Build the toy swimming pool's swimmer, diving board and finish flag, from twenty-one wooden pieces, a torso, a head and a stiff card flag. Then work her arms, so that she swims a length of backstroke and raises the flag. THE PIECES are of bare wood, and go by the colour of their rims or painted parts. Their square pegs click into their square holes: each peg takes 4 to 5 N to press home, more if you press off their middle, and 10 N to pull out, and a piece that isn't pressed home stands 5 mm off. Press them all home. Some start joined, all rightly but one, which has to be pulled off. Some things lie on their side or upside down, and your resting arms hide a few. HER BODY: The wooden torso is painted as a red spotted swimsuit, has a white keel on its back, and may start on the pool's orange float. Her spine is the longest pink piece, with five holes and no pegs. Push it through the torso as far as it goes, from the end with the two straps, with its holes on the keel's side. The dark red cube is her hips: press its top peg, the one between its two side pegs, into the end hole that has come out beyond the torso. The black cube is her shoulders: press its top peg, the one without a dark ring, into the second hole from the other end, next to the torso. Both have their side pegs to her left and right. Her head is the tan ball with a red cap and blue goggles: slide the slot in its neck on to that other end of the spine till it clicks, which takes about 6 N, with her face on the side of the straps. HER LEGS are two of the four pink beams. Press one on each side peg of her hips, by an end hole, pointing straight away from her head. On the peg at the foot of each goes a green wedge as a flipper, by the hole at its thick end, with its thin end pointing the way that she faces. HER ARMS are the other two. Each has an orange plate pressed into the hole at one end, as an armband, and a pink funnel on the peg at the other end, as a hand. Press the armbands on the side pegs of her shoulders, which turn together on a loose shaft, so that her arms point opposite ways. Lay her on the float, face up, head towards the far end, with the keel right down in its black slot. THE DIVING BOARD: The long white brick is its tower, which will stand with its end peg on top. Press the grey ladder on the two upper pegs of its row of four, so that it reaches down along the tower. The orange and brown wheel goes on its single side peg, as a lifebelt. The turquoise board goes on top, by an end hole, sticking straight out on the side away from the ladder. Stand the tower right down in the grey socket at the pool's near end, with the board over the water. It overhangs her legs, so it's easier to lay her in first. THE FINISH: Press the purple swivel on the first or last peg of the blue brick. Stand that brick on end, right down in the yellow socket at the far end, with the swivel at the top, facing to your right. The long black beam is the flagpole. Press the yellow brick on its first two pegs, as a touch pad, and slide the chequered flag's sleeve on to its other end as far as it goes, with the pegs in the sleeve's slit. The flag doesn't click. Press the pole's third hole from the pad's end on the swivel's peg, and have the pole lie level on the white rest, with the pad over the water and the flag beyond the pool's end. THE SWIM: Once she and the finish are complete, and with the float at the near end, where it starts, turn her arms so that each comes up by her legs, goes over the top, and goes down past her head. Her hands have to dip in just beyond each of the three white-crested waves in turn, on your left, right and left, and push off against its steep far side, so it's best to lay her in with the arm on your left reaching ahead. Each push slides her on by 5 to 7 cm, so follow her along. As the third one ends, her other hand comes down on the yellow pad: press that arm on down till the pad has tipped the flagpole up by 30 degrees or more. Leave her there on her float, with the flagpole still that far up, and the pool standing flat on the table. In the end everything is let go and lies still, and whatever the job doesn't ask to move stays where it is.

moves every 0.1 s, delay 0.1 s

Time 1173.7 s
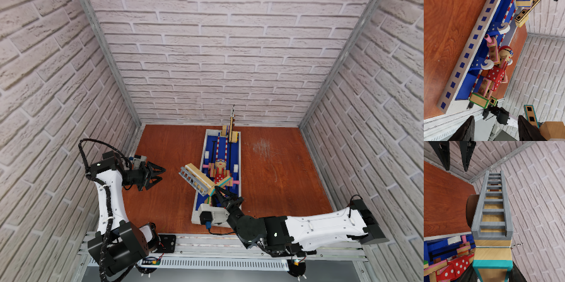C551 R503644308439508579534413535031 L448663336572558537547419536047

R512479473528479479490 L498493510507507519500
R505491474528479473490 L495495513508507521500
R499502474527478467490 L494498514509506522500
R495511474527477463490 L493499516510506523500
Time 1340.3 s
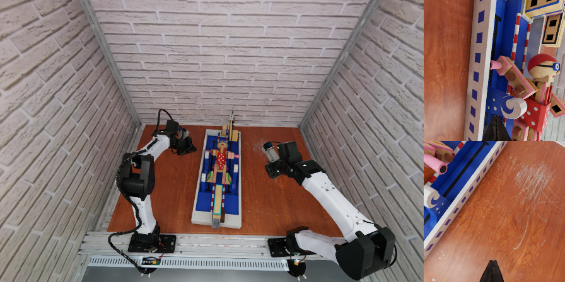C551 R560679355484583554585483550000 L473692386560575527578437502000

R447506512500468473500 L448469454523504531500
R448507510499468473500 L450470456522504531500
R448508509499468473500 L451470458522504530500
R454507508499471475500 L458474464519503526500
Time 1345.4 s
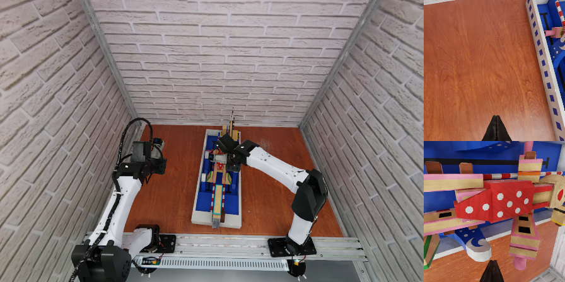C551 R522689364499591542511458590000 L441674356510579560598501483000

R501526520 L502498502
R502508522 L502497502
R501488523502498505500 L502498502
R499476525503497507500 L502498502
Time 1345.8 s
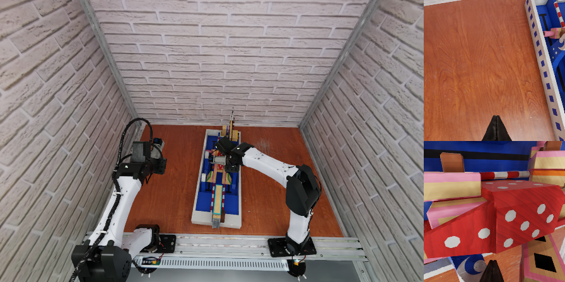C551 R523695369501591542510458590000 L441674356510579561598501482000

R500474526503495508500 L501499501
R501479525502494507500
R502487522501494506500
R501492521501493506500
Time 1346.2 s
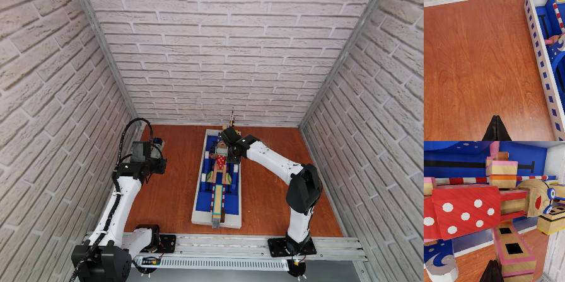C551 R524687377494588546510454588000 L441673357511578561598501482000

R500496528501493506500
R499495538501493507500
R498495534502495507500
R499497534502494507500
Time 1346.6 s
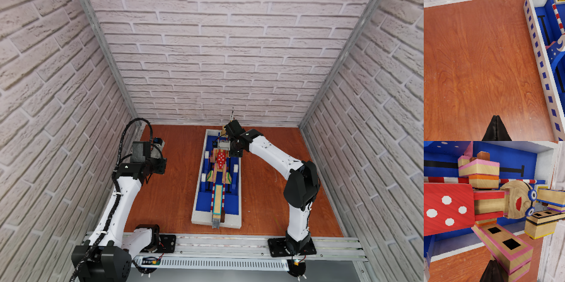C551 R525686387489588546508454589000 L441673357511578562598501482000

R499499533502493508500
R498499540503493509500
R499502543503493509500
R499504542504493509500
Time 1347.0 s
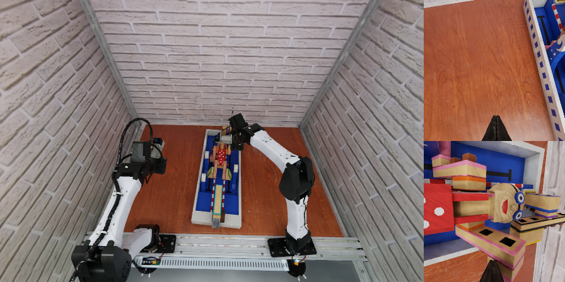C551 R526687397482587547506454588000 L441673357511578562598501482000

R499506539504493509500
R498508535504493509500
R498509533504492509500
R497510530504492509500
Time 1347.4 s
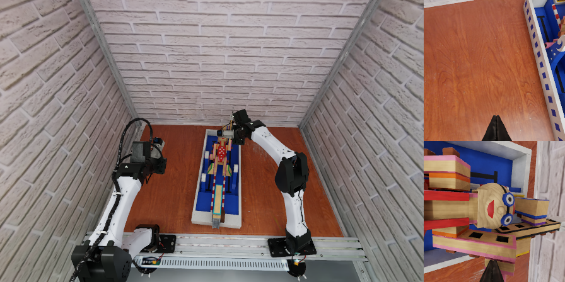C551 R528690407476585548504452588000 L441673357511578562598501482000

R497512528504492509500
R496512523504492510500
R496512520504492510500
R496511516505492510500
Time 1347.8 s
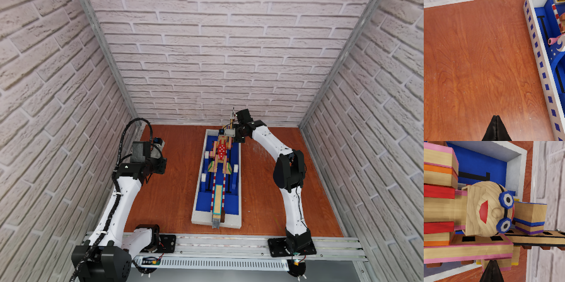C551 R528694414468582548502450586000 L441673357511578562598501482000

R496513513504493510500
R497513509503494508500
R497509506501496506500
R497506504501497504500
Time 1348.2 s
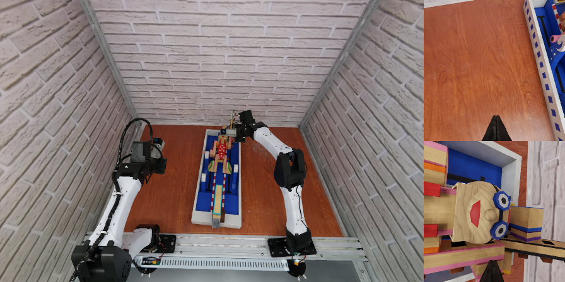C551 R528696417462578549500447585000 L441673357511578562598501482000

R498506502500498504500
R499506502500498504500
R499506502500498504500
R503498497499498503500
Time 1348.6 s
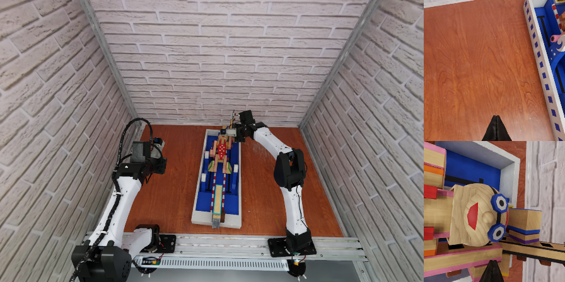C551 R527696417461578550500446584000 L441673357511578562598501482000

R508489492499498503500
R513477486499499503500
R518463480499499503500
R516461482500499503500
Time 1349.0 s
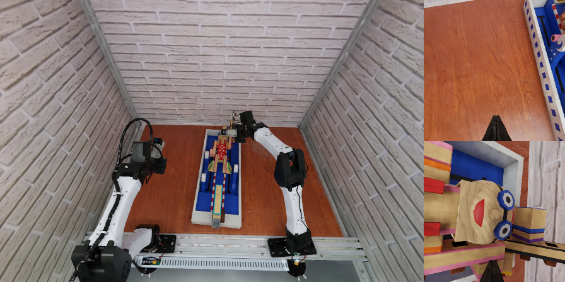C551 R529696415462579547499449586000 L441673357511578562598501482000

R510463488502499504500
R504475492502498504500
R502487493500498504500
R502490494500498503500
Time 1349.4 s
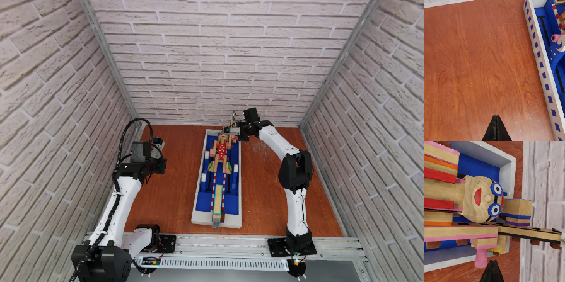C551 R531689413462578549500447585000 L441673357511578562598501482000

R502490495500499504500
R502490495501499504500
R502489495501499504500
R502488496501499504500
